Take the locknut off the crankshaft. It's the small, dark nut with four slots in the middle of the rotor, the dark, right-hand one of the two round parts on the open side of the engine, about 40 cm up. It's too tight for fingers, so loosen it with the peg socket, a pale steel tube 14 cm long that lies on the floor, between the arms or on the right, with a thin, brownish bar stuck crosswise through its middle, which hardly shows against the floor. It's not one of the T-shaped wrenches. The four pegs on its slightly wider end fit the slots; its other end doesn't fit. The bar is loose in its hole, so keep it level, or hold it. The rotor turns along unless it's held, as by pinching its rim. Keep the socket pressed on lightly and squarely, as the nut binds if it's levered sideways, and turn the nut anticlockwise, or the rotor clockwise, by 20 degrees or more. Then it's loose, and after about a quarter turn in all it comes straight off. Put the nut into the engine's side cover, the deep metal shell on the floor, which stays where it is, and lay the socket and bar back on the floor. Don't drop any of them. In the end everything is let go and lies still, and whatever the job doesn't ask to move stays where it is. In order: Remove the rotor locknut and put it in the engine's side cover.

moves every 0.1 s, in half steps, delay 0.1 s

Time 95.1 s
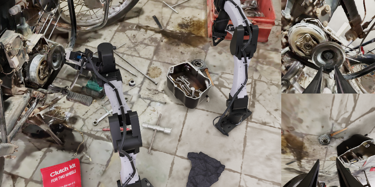C550 R591767562490599498486497401038 L421715478405502530523442578027

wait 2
L510502497
L521502495
L546500489498504502500
L565496482498506504500
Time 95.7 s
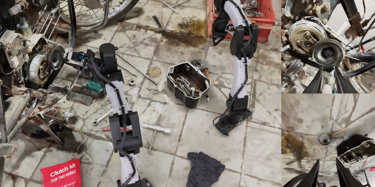C550 R591767562490599498486497401038 L427716478405502532525443578027

L572498487487516510500
L567502494476522515500
L555514511461532521500
L549522526454542527500
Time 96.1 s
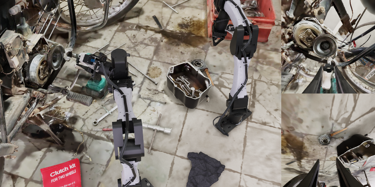C550 R591767562490599498486497401038 L437717476409499540535448578027

L547524540450550532500
L553522547447556534500
L556520549447560534500
L560518550449562534500
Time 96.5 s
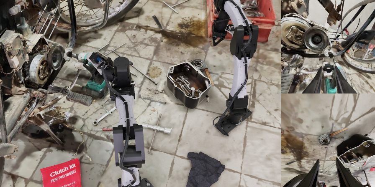C550 R591767562490599498486497401038 L444722481423500564562476575027

L561522548449562534500
L559524546451562534500
L559526546451560534500
L555524541453560535500
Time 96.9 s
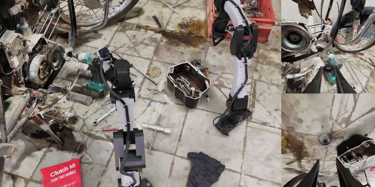C550 R591767562490599498486497401038 L454728487445511583583504555027

L552518539455560535500
L550502538462560534500
L553488543468560532500
L557490545468560532500
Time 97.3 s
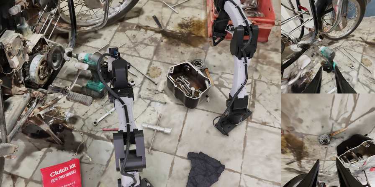C550 R591767562490599498486497401038 L462733491468527591593526525027

L572512551467558526500
L586522553469556520500
L616530559475552509500
L645536562478550501500
